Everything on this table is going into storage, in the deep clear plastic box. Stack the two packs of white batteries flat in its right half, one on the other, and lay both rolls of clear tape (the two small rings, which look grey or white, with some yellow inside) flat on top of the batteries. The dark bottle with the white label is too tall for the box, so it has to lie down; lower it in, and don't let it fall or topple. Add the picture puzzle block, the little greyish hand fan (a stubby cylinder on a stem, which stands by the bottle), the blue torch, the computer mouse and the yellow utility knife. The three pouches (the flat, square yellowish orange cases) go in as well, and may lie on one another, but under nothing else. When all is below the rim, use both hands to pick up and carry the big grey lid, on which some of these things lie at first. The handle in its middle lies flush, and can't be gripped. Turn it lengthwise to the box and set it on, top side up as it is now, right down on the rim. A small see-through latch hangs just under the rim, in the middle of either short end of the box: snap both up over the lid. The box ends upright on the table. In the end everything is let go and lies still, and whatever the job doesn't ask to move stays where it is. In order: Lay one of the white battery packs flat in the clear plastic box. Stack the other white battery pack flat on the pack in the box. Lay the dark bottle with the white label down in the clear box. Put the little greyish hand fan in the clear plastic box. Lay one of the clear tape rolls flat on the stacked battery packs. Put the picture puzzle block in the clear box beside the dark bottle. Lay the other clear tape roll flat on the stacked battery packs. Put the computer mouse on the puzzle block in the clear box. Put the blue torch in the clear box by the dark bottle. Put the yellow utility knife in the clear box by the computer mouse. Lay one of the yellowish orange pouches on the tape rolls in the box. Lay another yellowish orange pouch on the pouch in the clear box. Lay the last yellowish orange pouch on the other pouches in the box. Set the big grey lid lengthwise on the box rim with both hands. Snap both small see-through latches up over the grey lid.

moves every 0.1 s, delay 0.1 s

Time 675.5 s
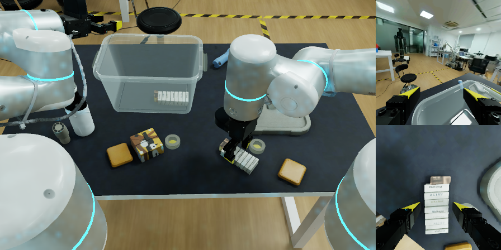C549 R536694385501600500565500576065e638570345 L440631470560531574579487441083e362585322

R500501500500500500460
R500501500500500500460
R500501500500500500460
R500501500500500500460
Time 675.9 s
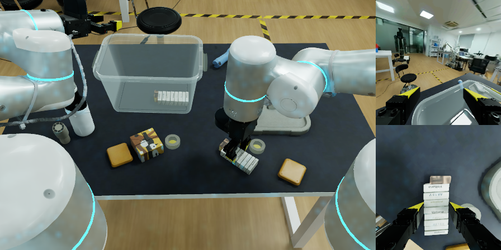C549 R536695385501600500566500576048e638571345 L440631470560531574579487441083e362585322

R500501500500500500460
R500497500
R500493500
R500489500
R500487501
